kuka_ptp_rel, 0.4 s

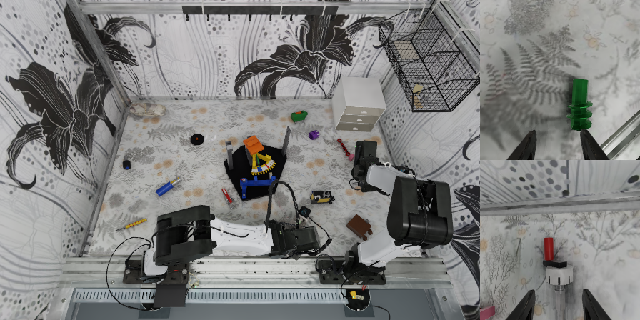R joints -8 93 43 -15 34 74, 307 -442 50, 26 -61 -75, -96 -8 -27, 47. L joints -84 113 71 -23 -13 -45, 96 -129 32, 30 -36 -88, -60 -79 12, 41. Camera -125 39 903, 52 1 -86, 0 -100 -1

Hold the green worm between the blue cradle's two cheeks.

R: GRIP(47.6)
L: PTP_REL {A1 3.11, A2 -2.06, A3 -5.22, A4 7.43, A5 7.34, A6 -0.78}
L: GRIP(42.3)
